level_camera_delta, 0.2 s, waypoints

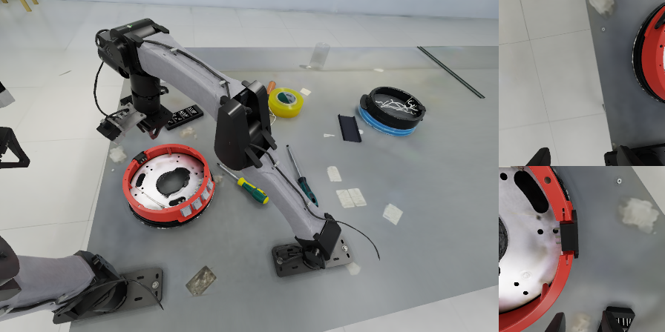R -229 430 399, -23 97 1, -81 -20 55, 30. L -398 332 219, 0 97 25, 100 0 1, 52. Camera 555, 8 81 58, 100 -9 0

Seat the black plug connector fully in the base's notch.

R501470496502500506501 L500500500500500500501
